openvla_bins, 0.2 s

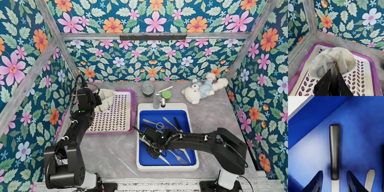R 51 305 860, -19 48 85, 62 -62 49, 40. L -296 -1 886, -16 -38 91, 95 -31 3, 10. Camera 892, -1 -63 -78

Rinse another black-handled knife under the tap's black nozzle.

128 129 129 128 128 128 111 128 129 131 127 128 128 0
